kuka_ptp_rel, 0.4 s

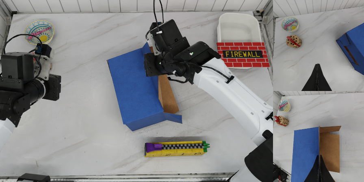R joints 35 102 93 -49 -2 23, 372 -42 192, 43 34 -84, 26 -93 -24, 3. L joints -6 67 59 -43 4 2, 318 255 194, 62 -15 -77, -20 -98 3, 0. Camera -7 6 846, 40 0 -91, -1 -100 0

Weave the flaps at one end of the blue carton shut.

R: PTP_REL {A1 7.94, A2 8.19, A3 8.67, A4 -5.00, A5 10.41, A6 2.80}
R: GRIP(0.0)
L: PTP_REL {A1 -0.16, A2 -0.12, A3 -0.11, A4 -0.02, A5 -0.16, A6 -0.09}
